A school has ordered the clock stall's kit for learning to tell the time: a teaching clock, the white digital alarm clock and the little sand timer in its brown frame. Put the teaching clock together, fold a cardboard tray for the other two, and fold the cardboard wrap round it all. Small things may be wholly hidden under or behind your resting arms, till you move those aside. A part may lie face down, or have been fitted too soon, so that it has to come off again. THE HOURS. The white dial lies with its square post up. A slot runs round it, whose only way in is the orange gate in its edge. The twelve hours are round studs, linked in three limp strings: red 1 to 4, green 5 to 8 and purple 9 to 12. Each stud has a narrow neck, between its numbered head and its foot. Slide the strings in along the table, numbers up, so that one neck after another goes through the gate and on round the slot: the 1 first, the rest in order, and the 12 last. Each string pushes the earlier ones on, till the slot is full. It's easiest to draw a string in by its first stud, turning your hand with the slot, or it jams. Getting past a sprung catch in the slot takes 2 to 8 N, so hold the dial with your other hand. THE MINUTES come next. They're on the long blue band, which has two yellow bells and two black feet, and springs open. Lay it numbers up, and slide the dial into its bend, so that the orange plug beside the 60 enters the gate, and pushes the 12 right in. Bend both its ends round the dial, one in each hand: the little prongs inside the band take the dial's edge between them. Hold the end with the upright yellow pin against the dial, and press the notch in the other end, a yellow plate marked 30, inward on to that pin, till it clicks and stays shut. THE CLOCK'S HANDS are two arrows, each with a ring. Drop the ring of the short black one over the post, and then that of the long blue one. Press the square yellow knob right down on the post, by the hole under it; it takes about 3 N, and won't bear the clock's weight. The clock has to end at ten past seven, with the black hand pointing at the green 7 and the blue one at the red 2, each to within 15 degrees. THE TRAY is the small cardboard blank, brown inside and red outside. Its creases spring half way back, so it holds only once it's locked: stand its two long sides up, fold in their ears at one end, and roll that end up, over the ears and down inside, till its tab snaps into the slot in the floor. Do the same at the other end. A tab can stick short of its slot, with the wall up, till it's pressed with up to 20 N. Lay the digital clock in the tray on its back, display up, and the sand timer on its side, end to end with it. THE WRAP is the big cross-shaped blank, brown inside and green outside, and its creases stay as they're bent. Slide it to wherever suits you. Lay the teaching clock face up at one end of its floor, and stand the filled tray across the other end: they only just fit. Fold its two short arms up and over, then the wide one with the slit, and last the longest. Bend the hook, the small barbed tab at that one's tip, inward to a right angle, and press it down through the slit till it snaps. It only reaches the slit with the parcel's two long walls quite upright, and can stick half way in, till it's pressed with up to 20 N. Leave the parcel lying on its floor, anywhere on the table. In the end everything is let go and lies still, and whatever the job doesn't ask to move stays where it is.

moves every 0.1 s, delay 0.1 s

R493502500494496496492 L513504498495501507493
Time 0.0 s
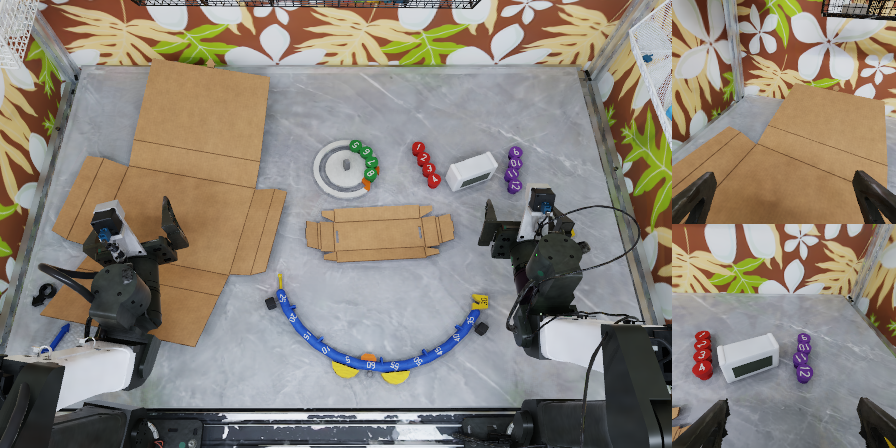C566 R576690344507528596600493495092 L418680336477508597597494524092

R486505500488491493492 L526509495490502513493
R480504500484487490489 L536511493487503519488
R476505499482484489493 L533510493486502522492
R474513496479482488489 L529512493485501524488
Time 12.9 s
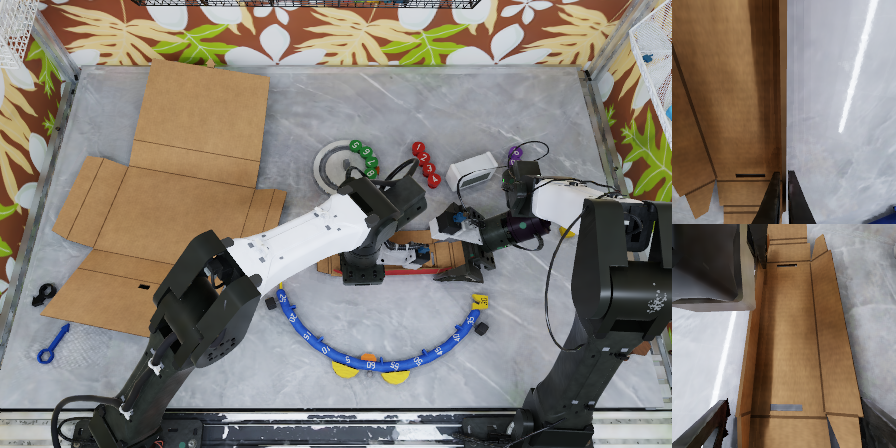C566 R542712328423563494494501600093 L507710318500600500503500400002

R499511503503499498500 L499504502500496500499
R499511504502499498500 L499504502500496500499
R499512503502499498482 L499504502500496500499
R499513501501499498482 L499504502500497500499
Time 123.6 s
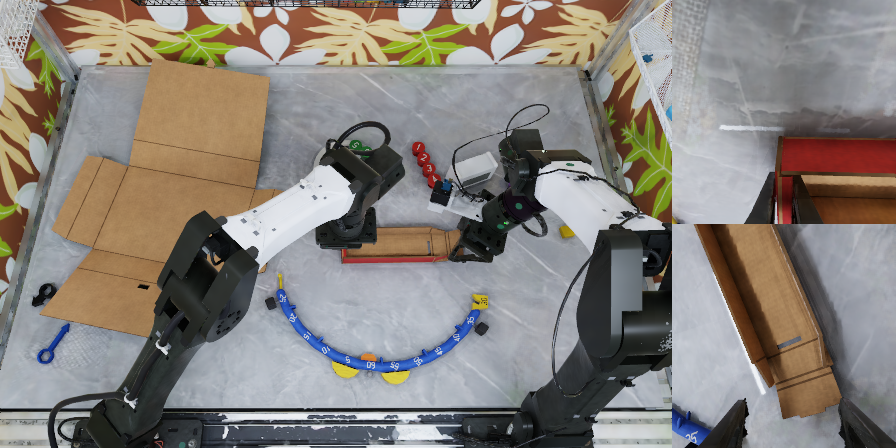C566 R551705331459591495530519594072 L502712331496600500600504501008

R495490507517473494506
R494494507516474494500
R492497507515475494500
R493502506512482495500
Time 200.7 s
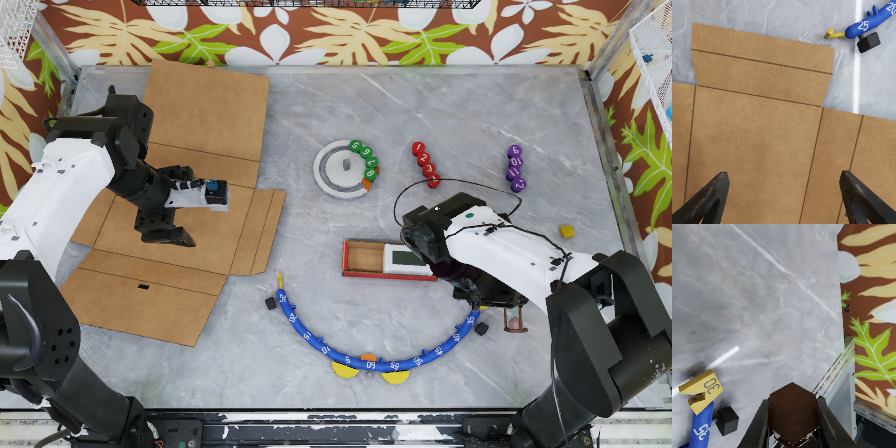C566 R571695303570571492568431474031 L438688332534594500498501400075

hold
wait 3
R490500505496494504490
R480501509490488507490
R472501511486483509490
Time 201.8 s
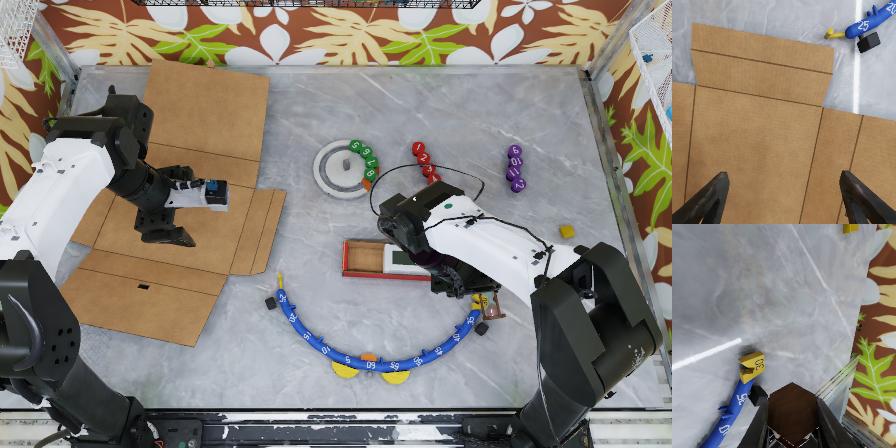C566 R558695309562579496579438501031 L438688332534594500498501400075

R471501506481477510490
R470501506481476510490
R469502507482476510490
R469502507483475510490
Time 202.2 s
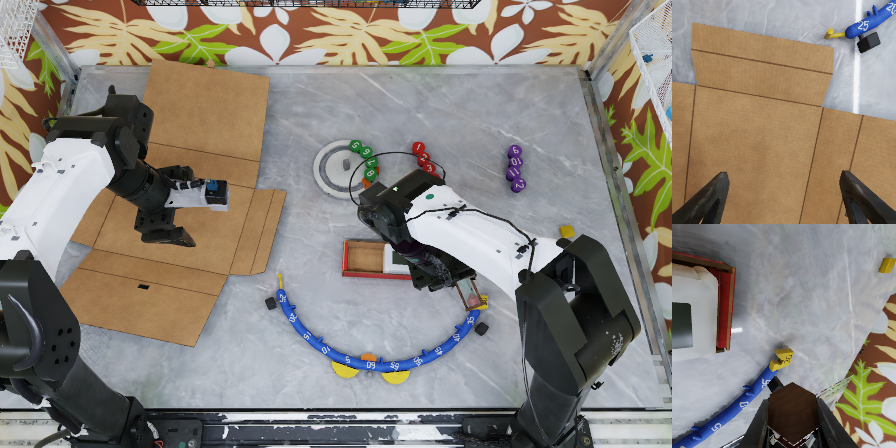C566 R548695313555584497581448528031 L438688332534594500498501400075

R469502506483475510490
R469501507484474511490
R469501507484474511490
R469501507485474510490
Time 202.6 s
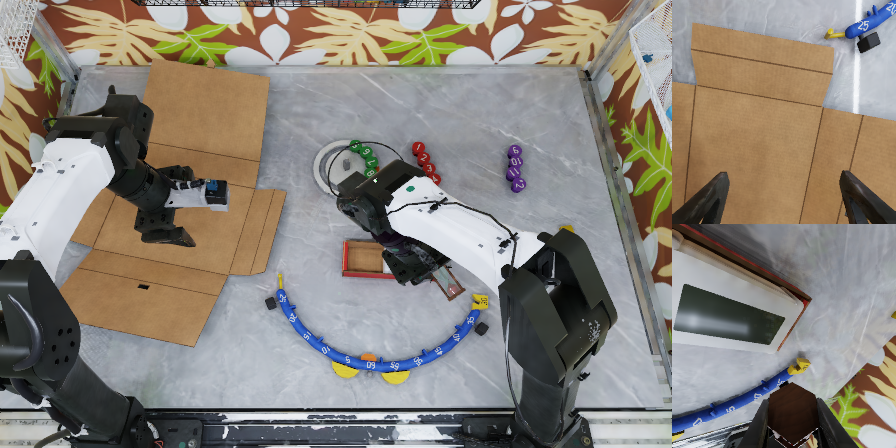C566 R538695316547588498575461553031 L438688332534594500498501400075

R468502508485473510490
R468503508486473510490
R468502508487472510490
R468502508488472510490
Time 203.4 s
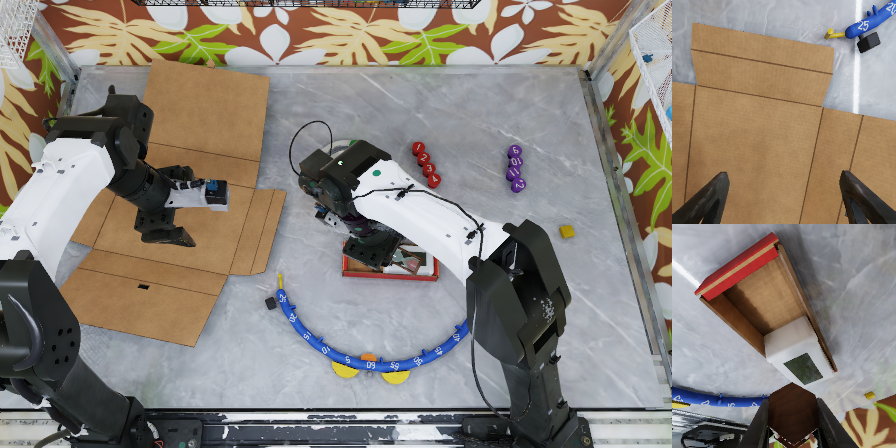C566 R518694323531595500543486589031 L438688332534594500498501400075

R478504504493480507490
R480505504493481507490
R478505506494481507490
R482504504495486506490
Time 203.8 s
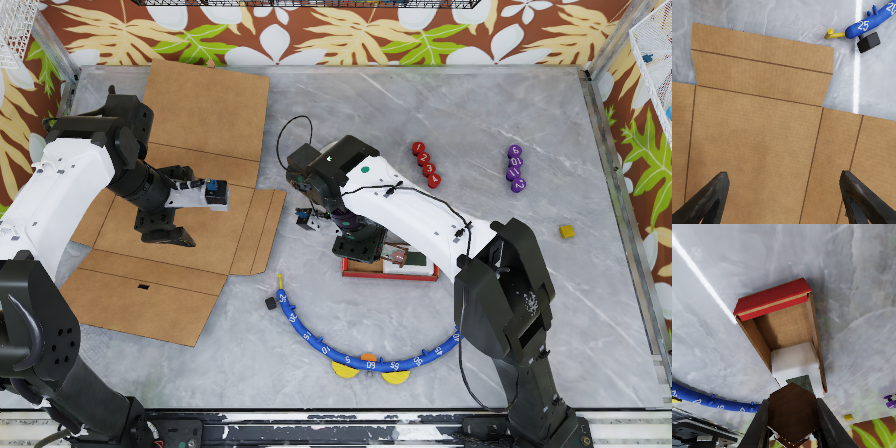C566 R512695325527596500526493596031 L438688332534594500498501400075

R485506503496487506490
R487506502496488505490
R486507503497489506490
R485508504498489506490
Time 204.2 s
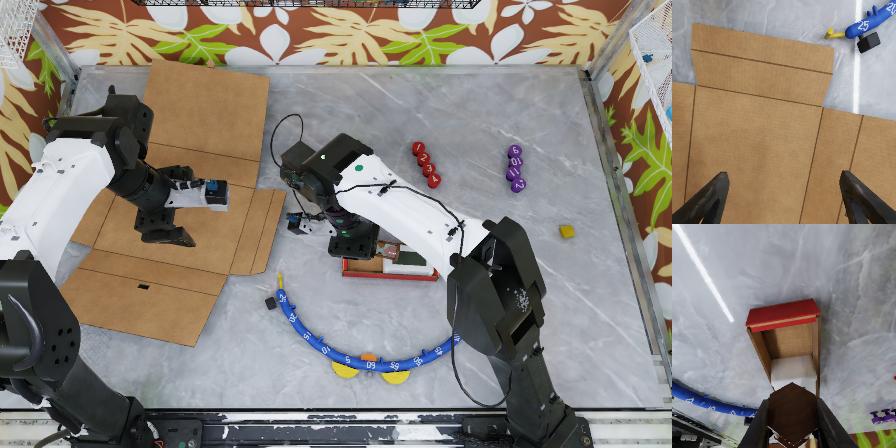C566 R510696325525597499518496598031 L438688332534594500498501400075

R484508505498490506490
R483508506498490507490
R484508506499491507490
R487506504499493506490
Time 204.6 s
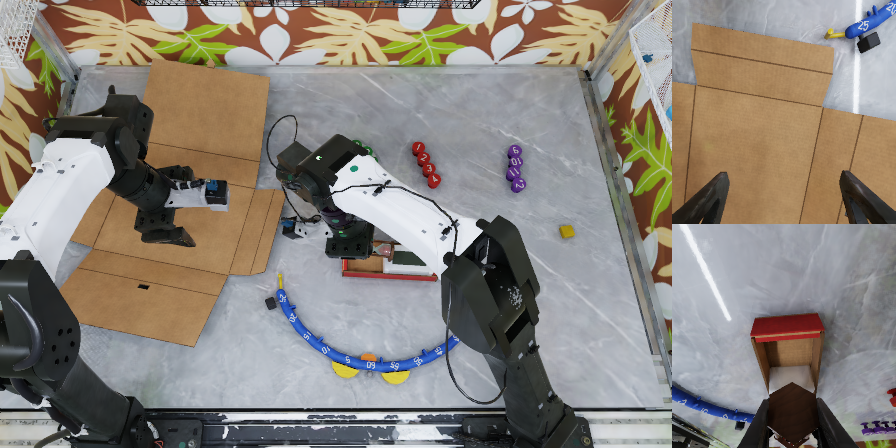C566 R508698325523597499510499599031 L438688332534594500498501400075

R489504503500495505490
R490504503500496504490
R491504503500497504490
R492504503500498504490
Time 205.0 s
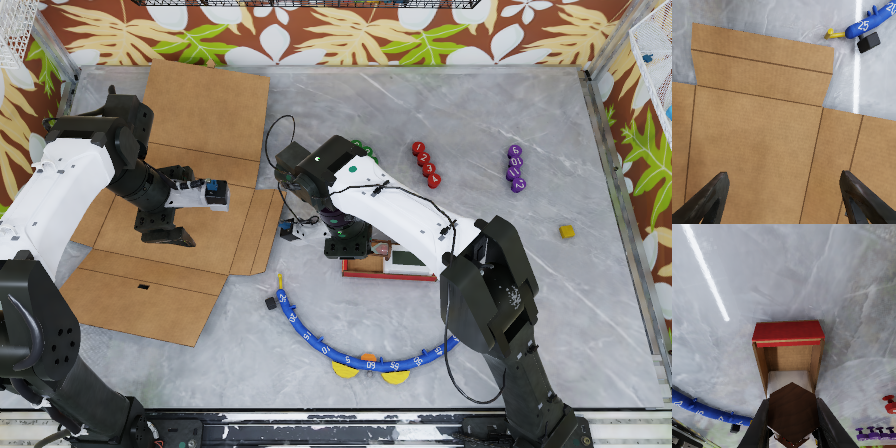C566 R507698326522598499507499600031 L438688332534594500498501400075

R493503503500498504490
R495502502500499503490
R497501501
hold
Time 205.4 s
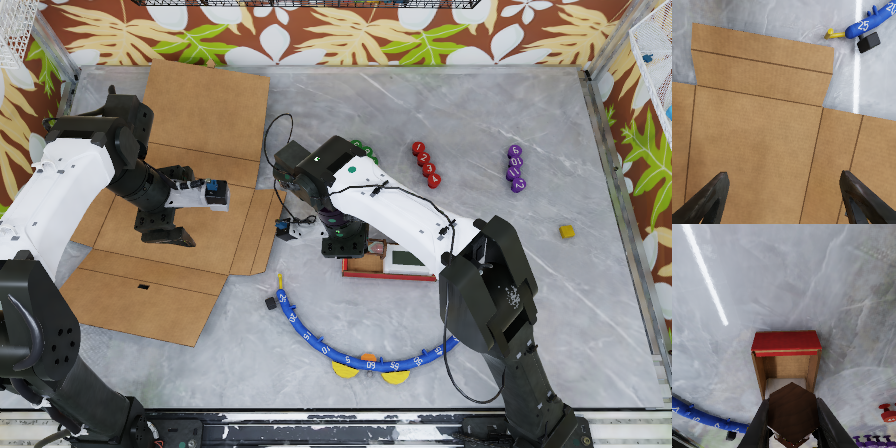C566 R505698326519598500506499600031 L438688332534594500498501400075

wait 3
R503507498499500497490
R504514496499500494490
R504513497499500494490
R503513497499500495490
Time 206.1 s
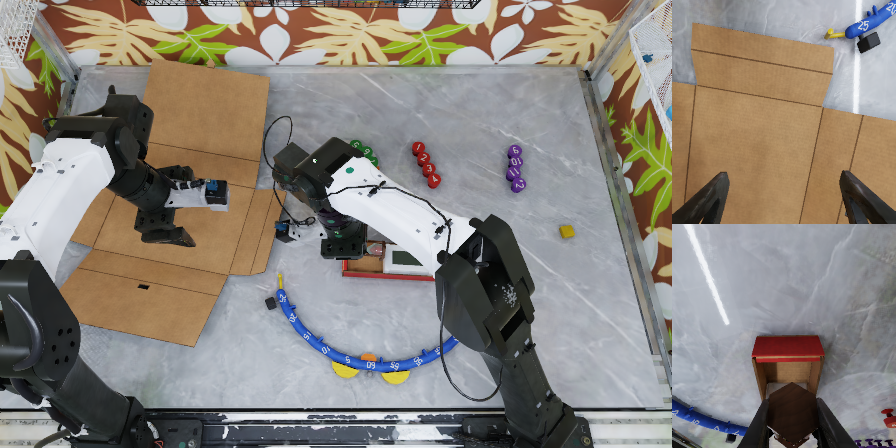C566 R505702325521598497505502600031 L438688332534594500498501400075

R503511498500500496490
R504510500501501497490
R504511499
R504510498
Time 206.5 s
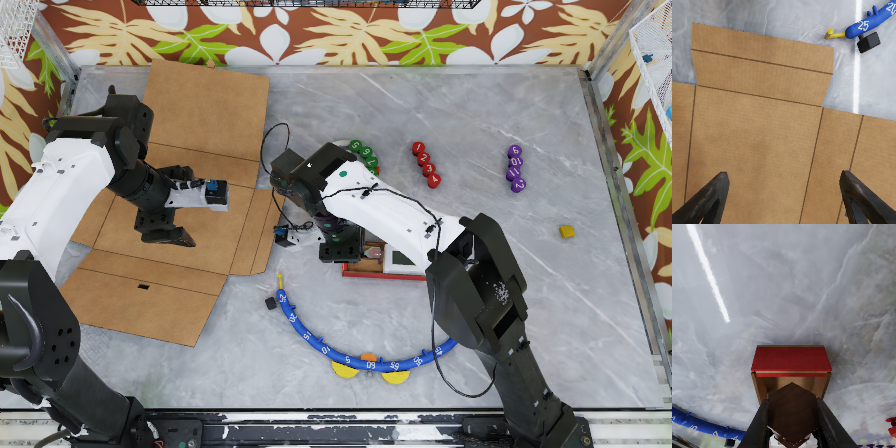C566 R505704326522598497505502600031 L438688332534594500498501400075

R504511498
R504511499
R504511498
R504511498
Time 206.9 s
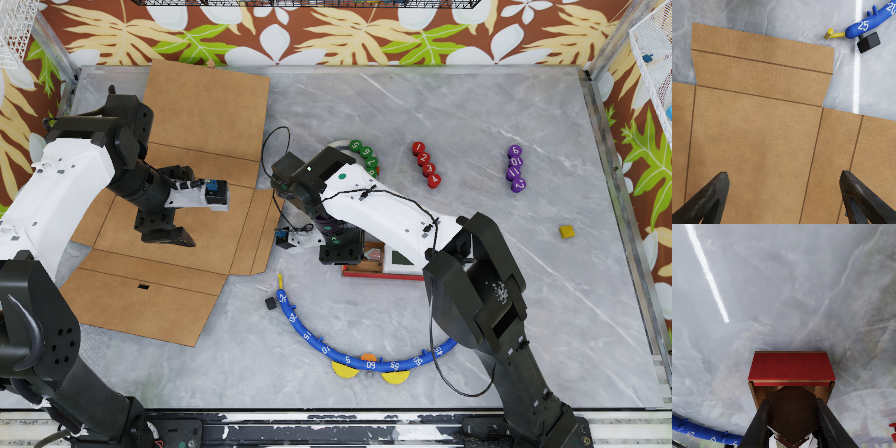C566 R505706326522597497505501600031 L438688332534594500498501400075

R504510498
R504508498
R505507498
R505506498
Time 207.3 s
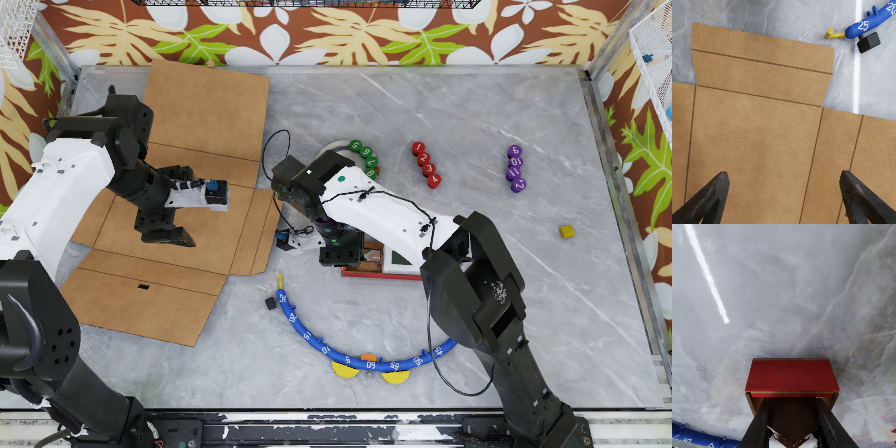C566 R505708326522597498505501600031 L438688332534594500498501400075

R505505498
R505504498
R505504498
R504503498
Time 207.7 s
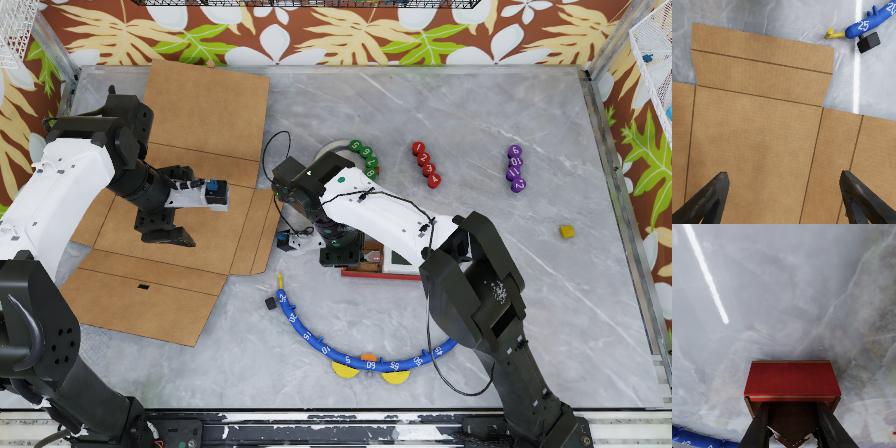C566 R505709326523597498505501600031 L438688332534594500498501400075

R503501499
R502500499
hold
hold
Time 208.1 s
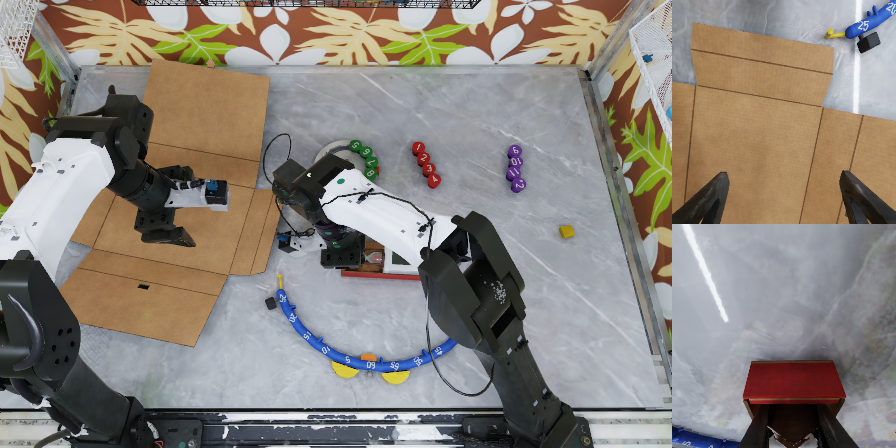C566 R506709325524597498506501600031 L438688332534594500498501400075

hold
hold
R500500500500500500514
R501500500500500500509
R500500500500500500508
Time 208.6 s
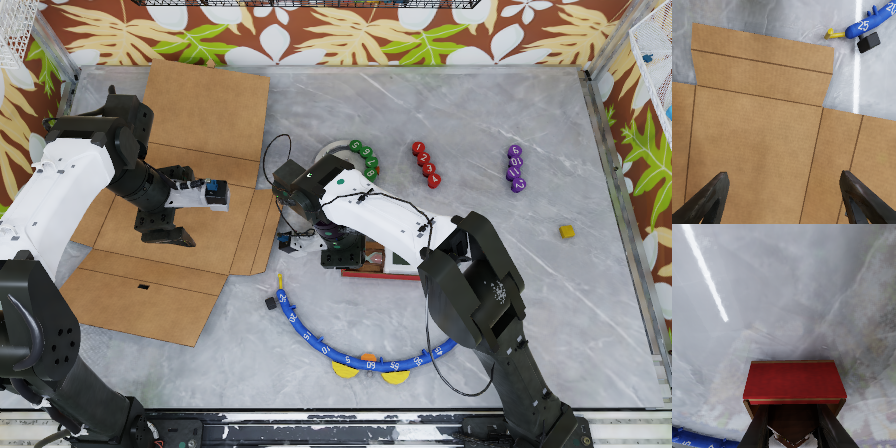C566 R506709325525597498506501600041 L438688332534594500498501400075

hold
hold
hold
hold
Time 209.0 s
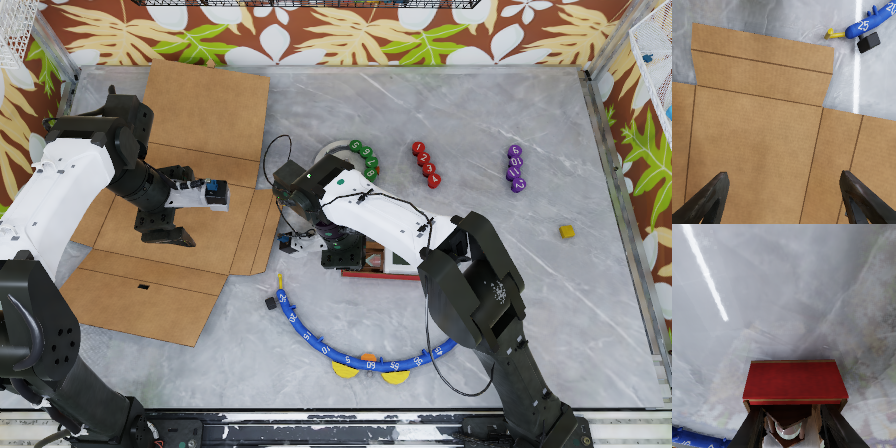C566 R506709325525597498506501600040 L438688332534594500498501400075

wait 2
R500492500
R500485500
R500473500
R499462501
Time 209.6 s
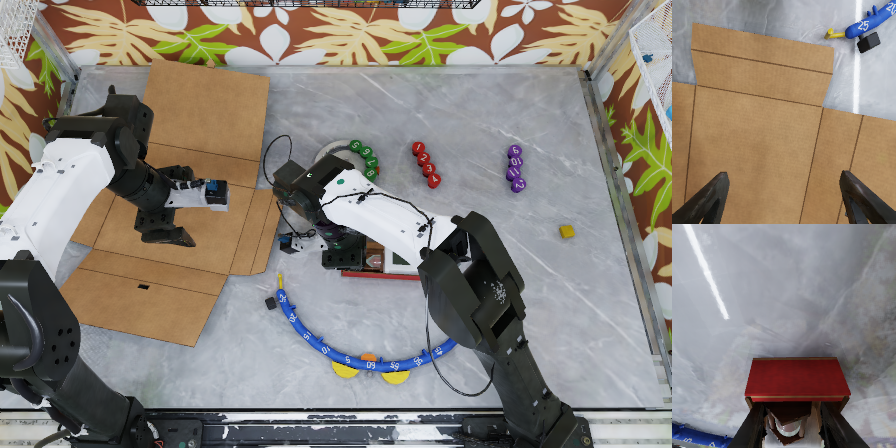C566 R507708325525597497506501600040 L438688332534594500498501400075

R499458500
R501459498
R516468500504506502500
R529476503509512504500
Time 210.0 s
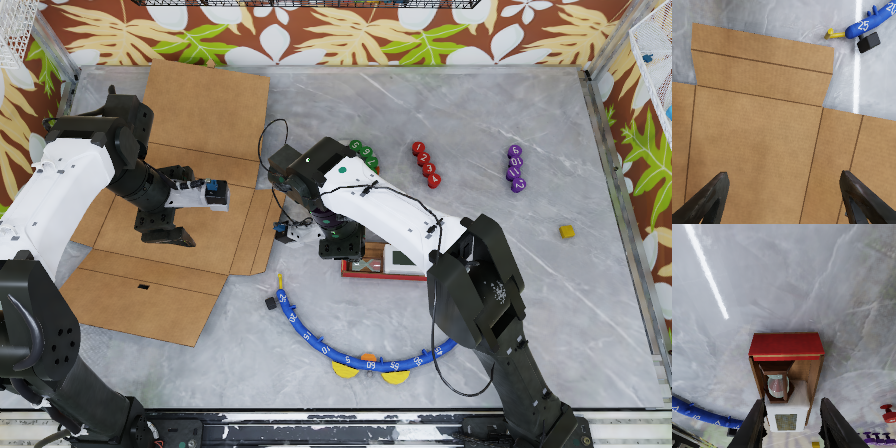C566 R507699325525597498507500600040 L438688332534594500498501400075

R539480508513518506500
R539480518518521509500
R531482524519520511500 L514497495
R525486522518518511500 L527493489500500502500
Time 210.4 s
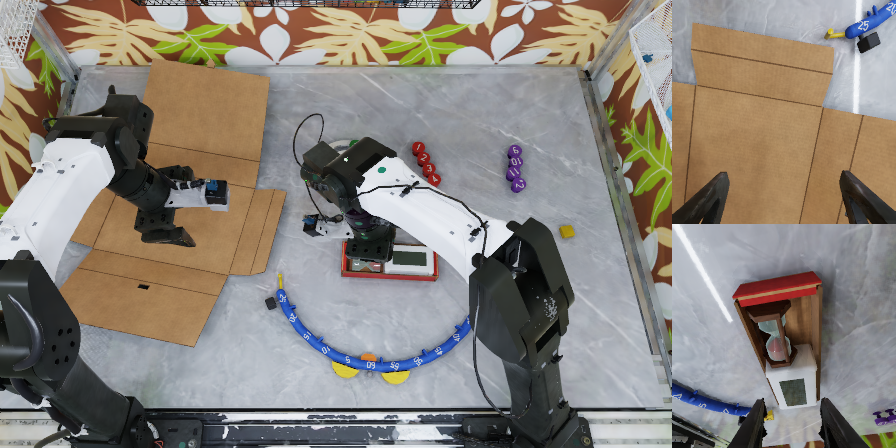C566 R520695325522597502524492597040 L439688332535594500498501400075

R519488520517516510500 L536490485
R519488519516515510500 L539488483500499503500
R520487520516515510500 L536489485500497503500
R521486520516515510500 L532492486499495504500
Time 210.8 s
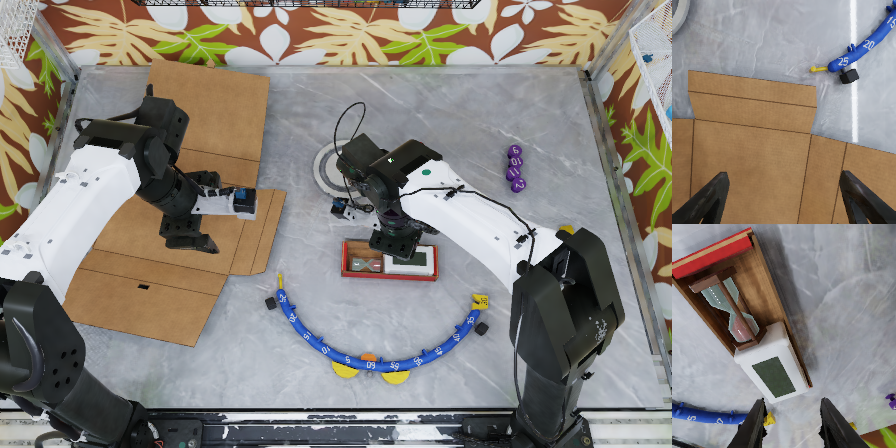C566 R528695328517598509540485590040 L453684327534594499493502400075

R521485520516515510500 L533492485499495504505
R521485519515515510500 L533491485499495505505
R521486519515515510500 L533489487500495504500
R522486518515515511500 L534488490501495504500
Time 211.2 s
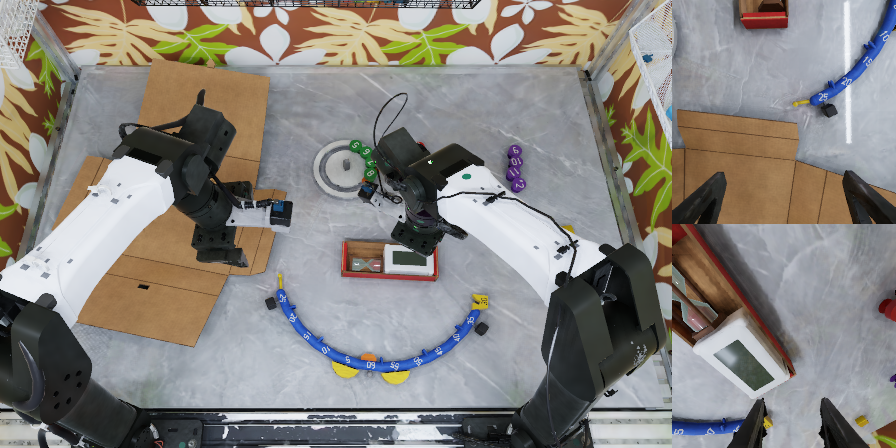C566 R537693331513598516554479582040 L465682321531595497492500400079

R522486518515515512500 L536487492502495504500
R520485518515514512500 L535489493501495504500
R519485519515514512500 L536498496500495504500
R519485519514514513500 L536508499499494505500
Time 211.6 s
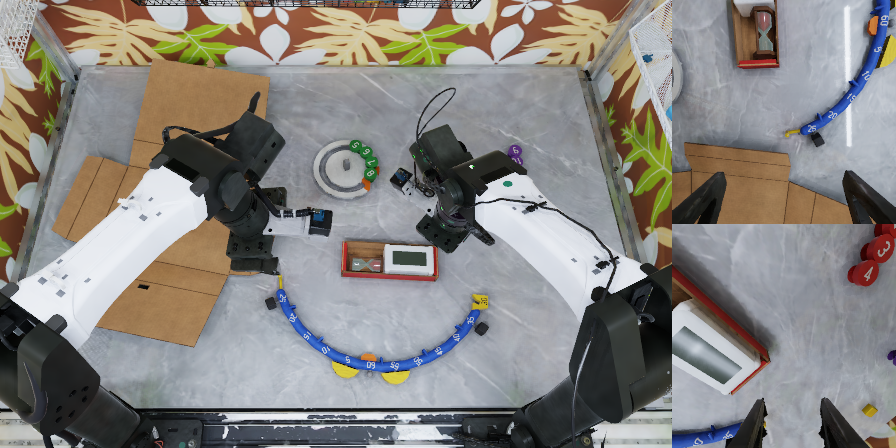C566 R546692333510597523567477570040 L478677317530595500492503400079

R519486519514514513500 L536515502499494506500
R520485519514514513504 L537519507500495505506
R519484519514514513500 L539520513501495504506
R519483519514513513500 L537521516502496504500
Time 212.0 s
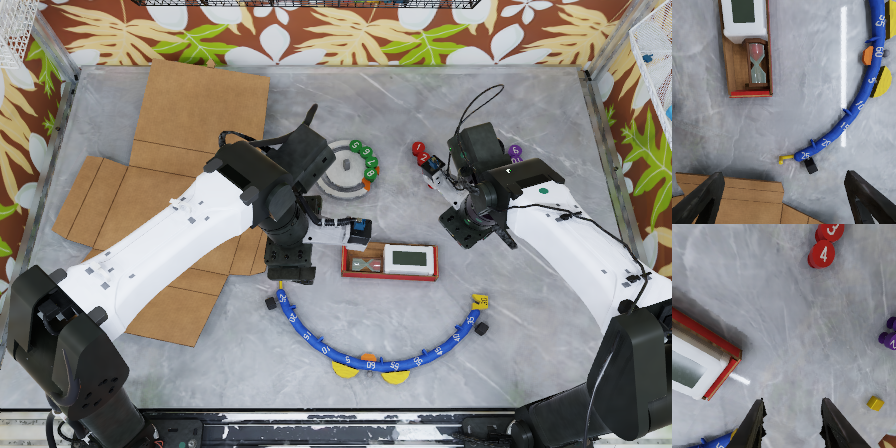C566 R555691336505596529579478557043 L490682315526597497493499400084

R519483519514513514500 L538522516502496504500
R520484519515513514500 L539523515502497503500
R519483519515512513500 L538523515503497503500
R520483519515512513500 L539524515503497503500
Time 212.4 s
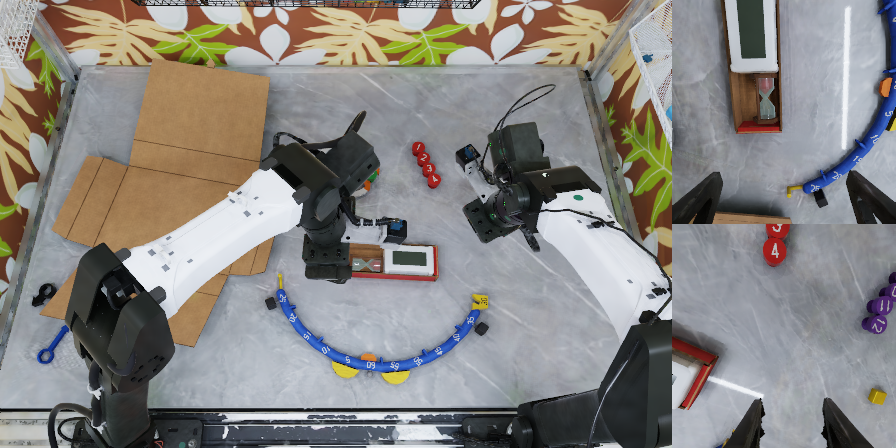C566 R563690338501594535589483543044 L503688318523597497493499400084

R520481520515512514500 L538524514502497503500
R519481520514511513500 L536523513502497503500
R511482517513508510500 L523519510501497504500
R508483516512506509500 L517518507501497504500
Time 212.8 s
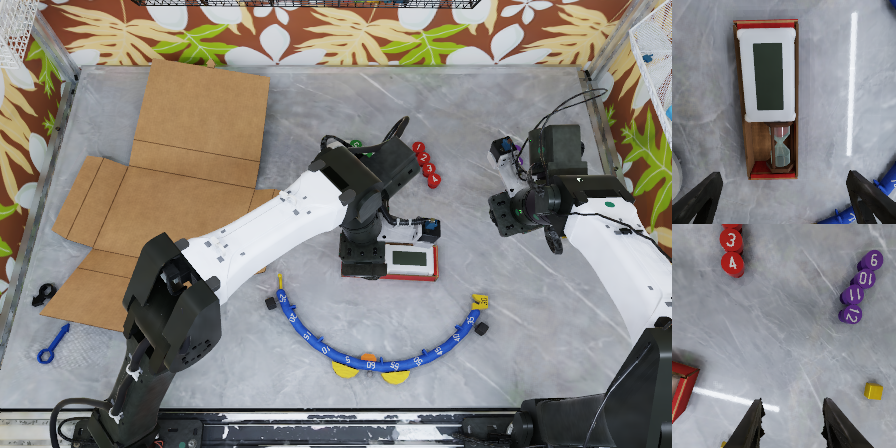C566 R571689341496591541595491530044 L515694322523597499493501400084

R507483515512505509500 L514516506501498504500
R510483515511505508500 L514516506501498504500
R509483514511505507500 L513517505500498505500
R506483513511504506500 L510516503500498505500
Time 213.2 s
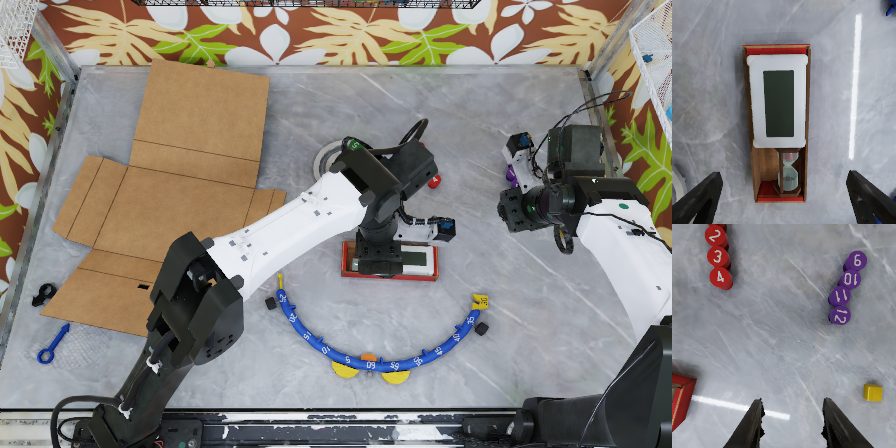C566 R574688342493590543597495524044 L520696323522598500494501400084

R505484512510503505500 L507515503500498505500
R505484512510503504500 L505514502500498505500
R505483512510503504500 L505514503500499504500
R505483512510503504500 L506515503500499504500
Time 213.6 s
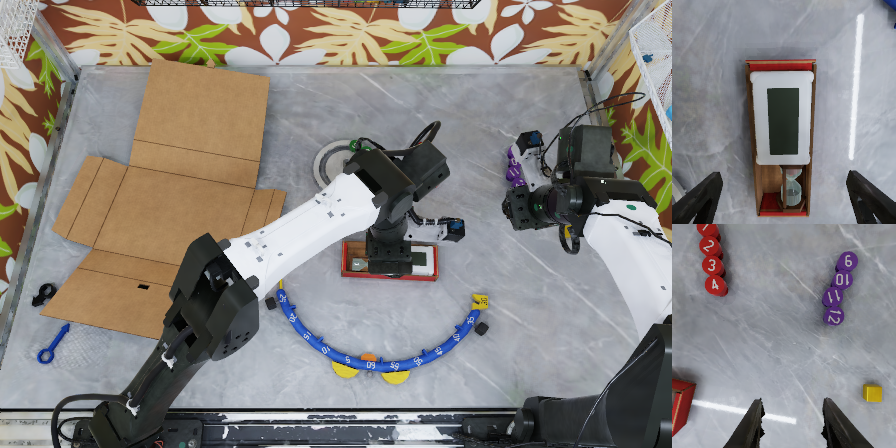C566 R576688343492589545598498521044 L523697324521598500494502400084

R505484511510502504500 L505515502499499504500
R504484511510501503500 L503514501500499504500
R502485510509501502500 L500512500500499504500
R501484510509500501500 L498511500500499504500
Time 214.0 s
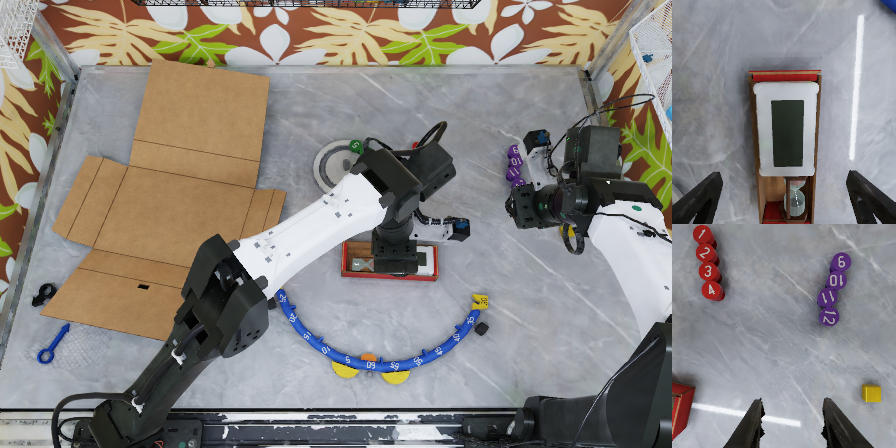C566 R577688343491588546598500519044 L525698324521598500494501400084

R501484510509500501500 L498511501500498504500
R501484510509500501500 L498511501500498503500
R501484510509500501500 L499511501500498503500
R501486509508500501500 L499510501
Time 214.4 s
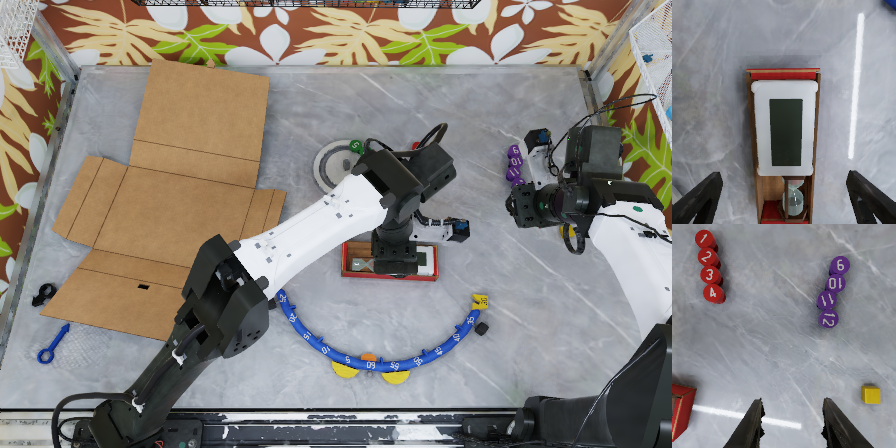C566 R577686344490587549598500519044 L524699324520598500495501400084

R500492506505500501500 L500509501
R500497503 L500504501
hold
L501496501
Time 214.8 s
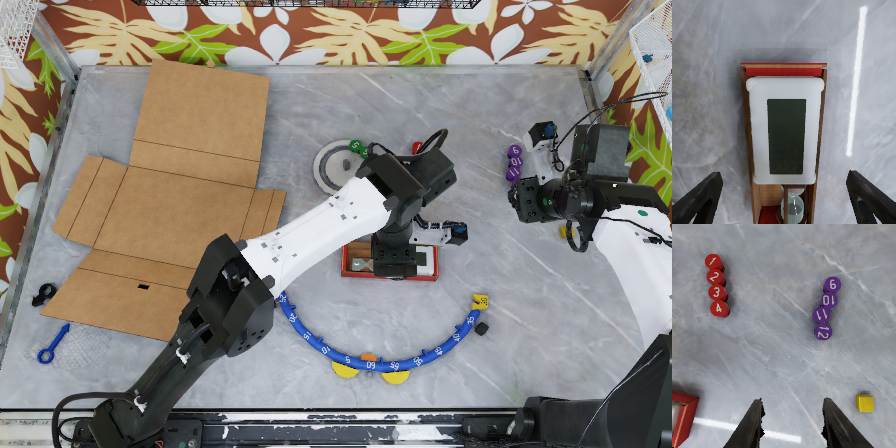C566 R577684346490584553598500519044 L524702324517599500496500400084

L501496501
L501497501
L501496500
L501497500
L501497500
L501497500
L501497500
L501497500
L501505500500501499492
L501512500501501499492
L501517500501501499495
L500516499
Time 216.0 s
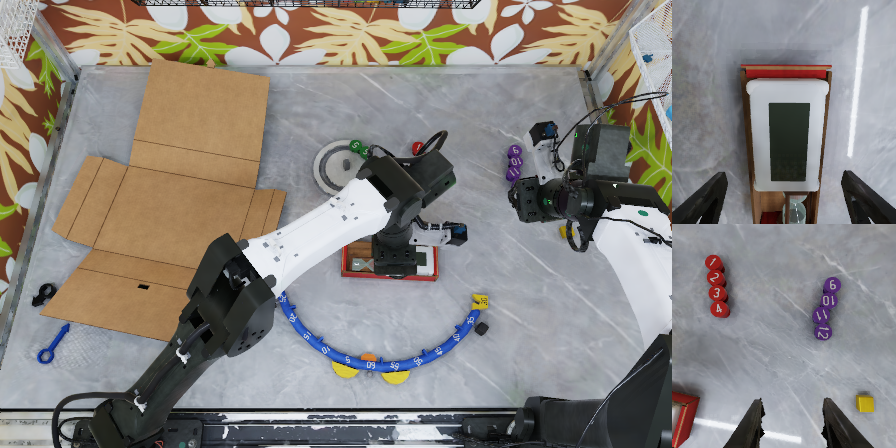C566 R577684346490584553598500519044 L523706324516599499496500400077

L503507501502502497500
L503502502502502497500
L503499502502501497500
L502499502502501497500
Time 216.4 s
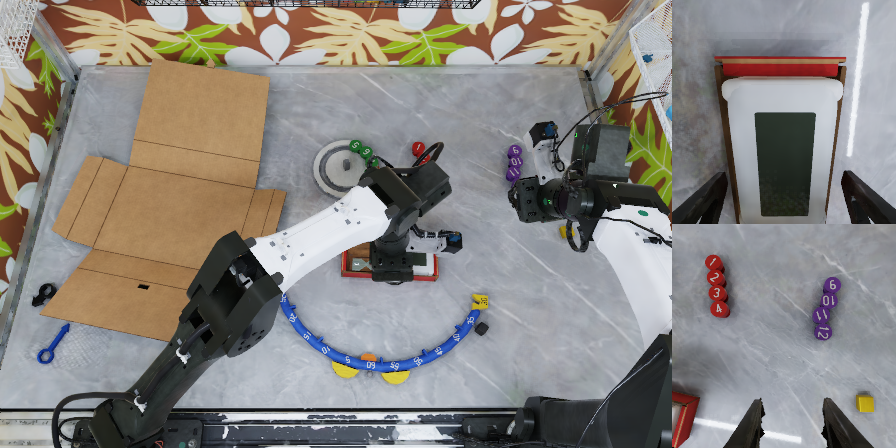C566 R577684346490584553598500519044 L524710324517599499495500400077

L501501500
L500501500
L501498500
L501496500
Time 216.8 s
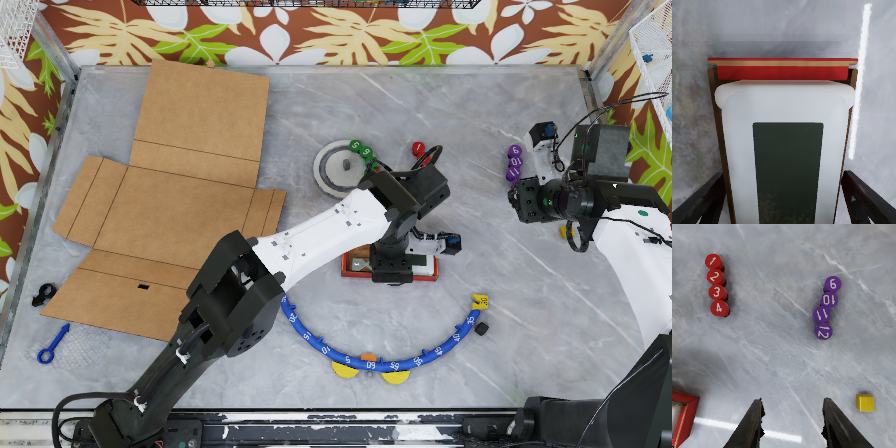C566 R577684346490584553598500519044 L524713324517599500496501400077

L500494500
L500494500501501499494
L499494499500501499494
L499493499
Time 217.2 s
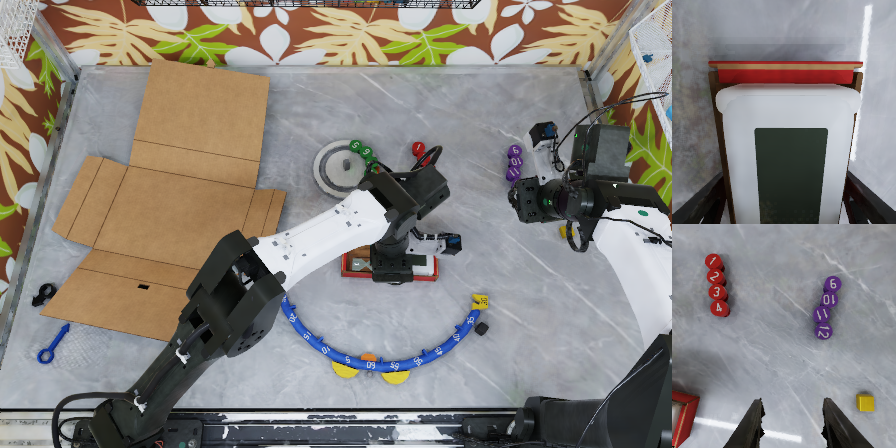C566 R577684346490584553598500519044 L524713324518598500496501400072

L499494499
L499495499
L499498499
L499501499499501500460
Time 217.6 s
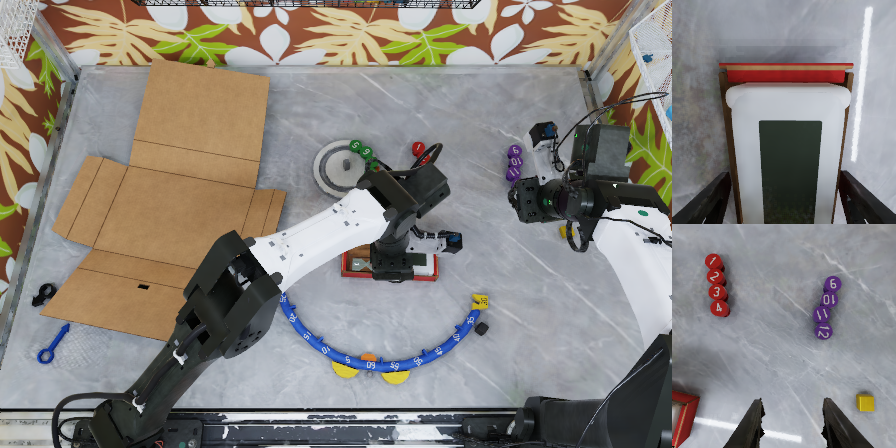C566 R577684346490584553598500519044 L524711324519598501495502400065

L499502499499501500460
L499502499499501501460
L499502499499500501460
L499502499499500500460
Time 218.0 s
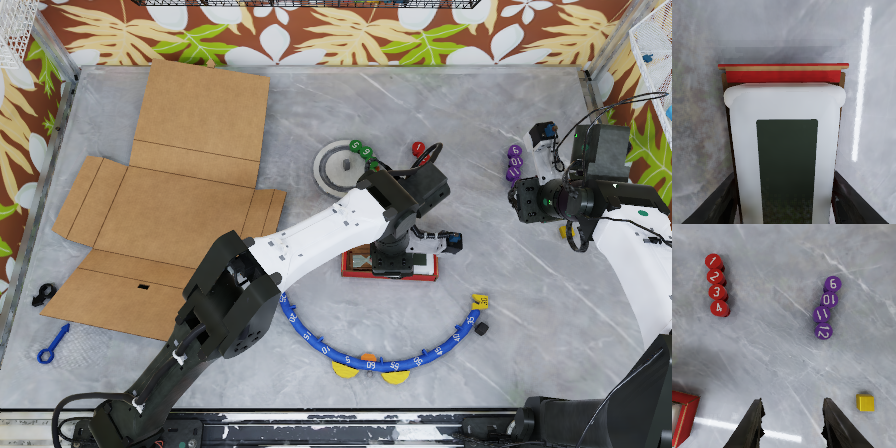C566 R577684346490584553598500519044 L524711324519598501494502400058

L499502499
L500502499
L500502499
L500502499
L500502499
L500502498
L500502498
L500502499
L500502499
L500502499
L500502499
L500502499
L500502499
L500501499
L500500500
L500495500
L500490499
L500479499
L501468501
R492498513 L493463507502494500490
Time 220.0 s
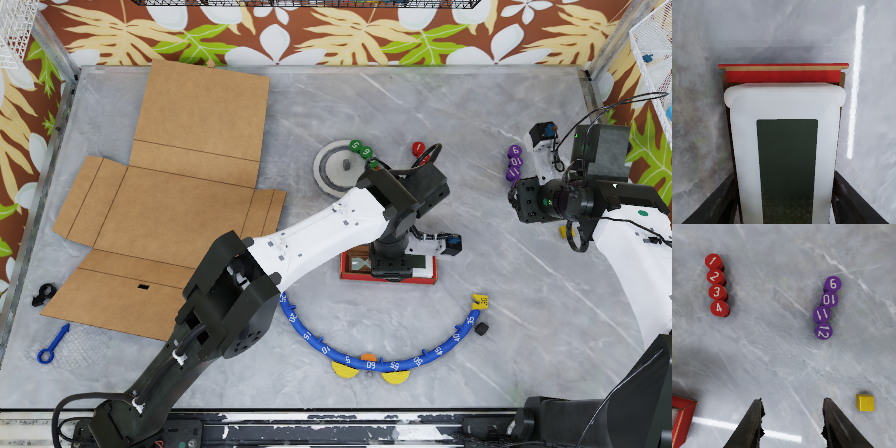C566 R577684346490584553598500519044 L524708322518598497494498400058

R484496525500501500500 L484465510503488501490
R479494535 L475470510502484503490
R475490540501502500500 L467470514503480503490
R477489540501503500500 L464471520505479502490
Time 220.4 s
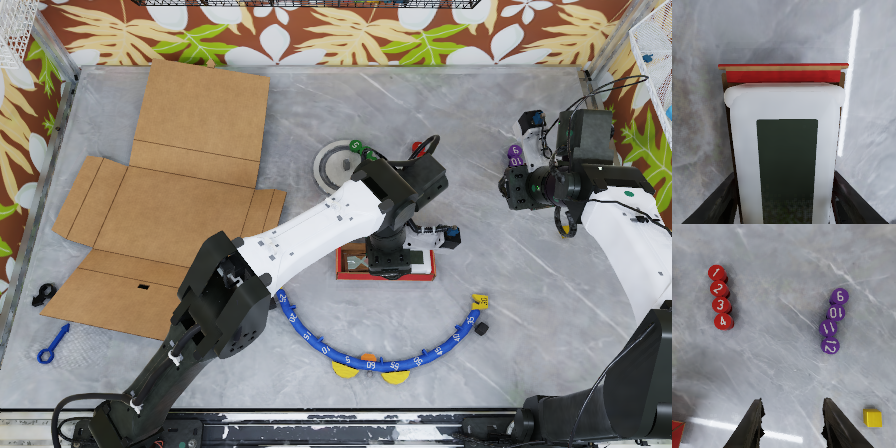C566 R571683356490585552598500519044 L518702322516599496506495400058

R478490538500504500500 L464475521506479501490
R478491537500504500500 L465480523507478501490
R477493536499504500500 L467484524508478500490
R477493534499504500500 L469485525508479500490
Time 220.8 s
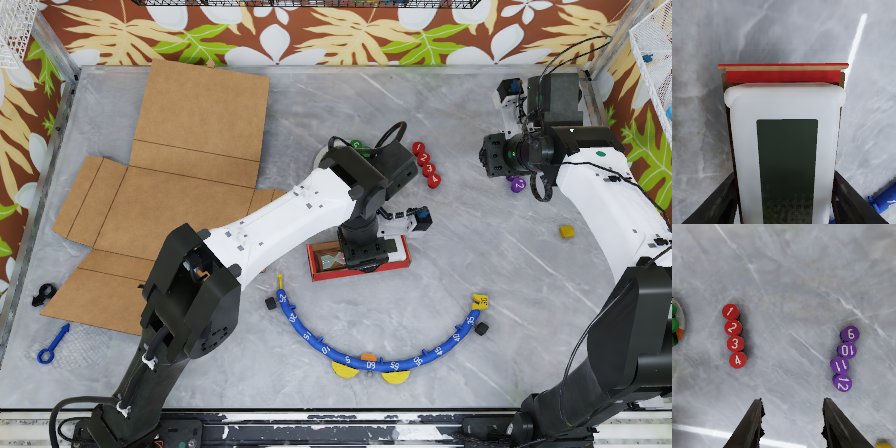C566 R564681367491584553599501517044 L507701324514599496522493403058

R472497530499503500500 L468484526509478500490
R467501525499503499500 L468484528510478500490
R466504521498503499500 L469484526510479500490
R464510510498504500500 L468484526509479500490
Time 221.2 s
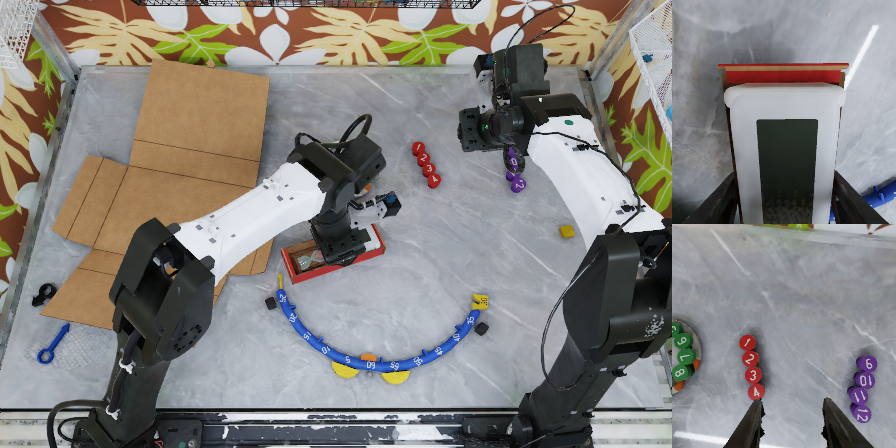C566 R554681377491585553599500516044 L496701327512599498541494409058

R464514501499504500500 L467485526509479500490
R465517494499504500500 L467485526509479501490
R463521491499504500496 L466486525509479501490
R464524490500504499500 L466485525510479501490
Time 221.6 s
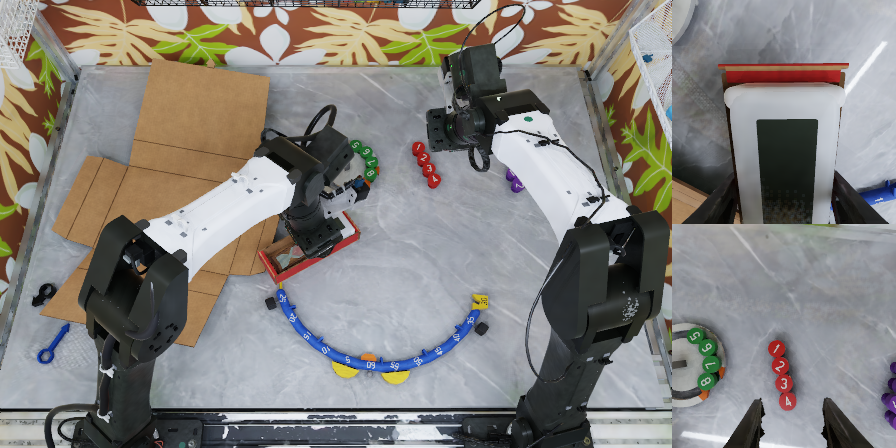C566 R541685374492586551599501514041 L485700330511599501559494419058

R466525490500505499500 L466486524510479501490
R466525490501505500500 L465485525510479502490
R465524490501505500500 L464486526510479502490
R466523490501505500500 L464487526509479502490
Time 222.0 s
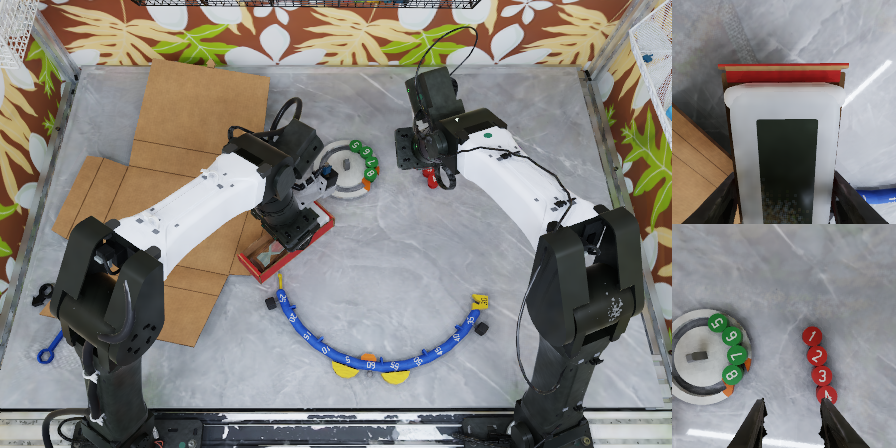C566 R531691370493587550599501512040 L476700333510599504571495430058

R464523490501504500500 L463487525509479502490
R464523489501505500500 L462487525509479502490
R466523489501505500500 L463487523510479502490
R478517494502504499500 L461488523510478502490
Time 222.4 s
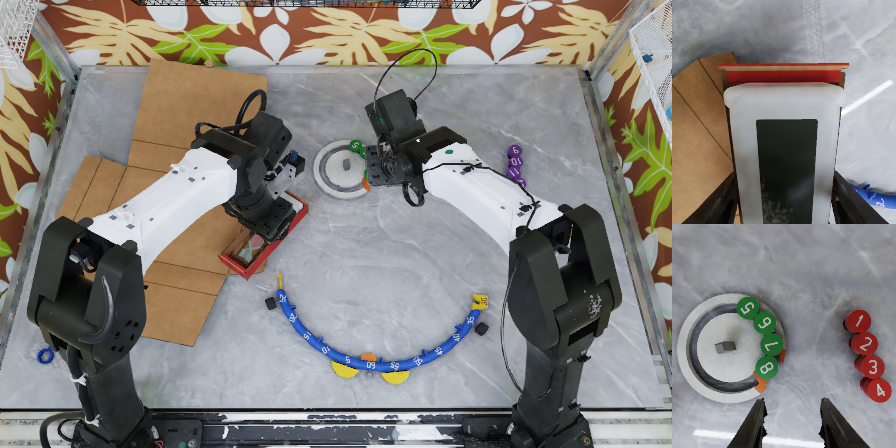C566 R518697365494587549599501511040 L466700336509599507583496445058

R490511499502504499500 L461489524510478502490
R499506503502503499500 L464489524509480502490
R501504504502503499500 L474488522509485503490
R501505503 L478491519509487503490
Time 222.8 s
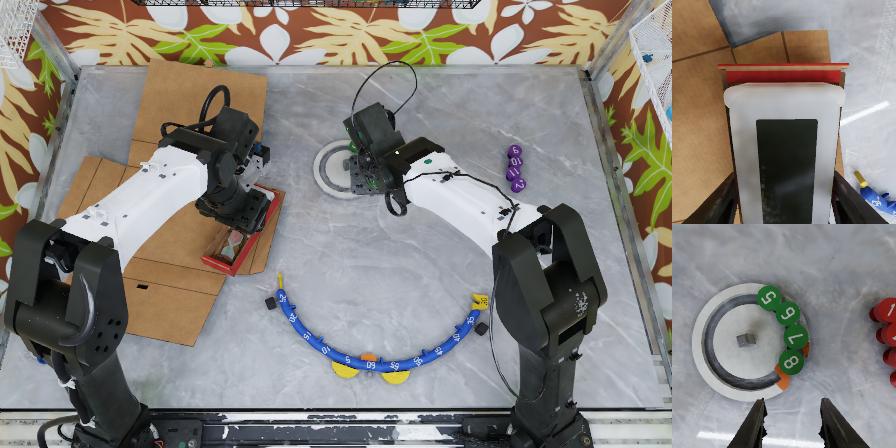C566 R515699364494586550600501509040 L456701339508599509592496461058

R501505502 L481493517509489503490
R501505501 L481495516509489503490
R500504500 L481494518509489503490
R500502500 L483492518509490503490
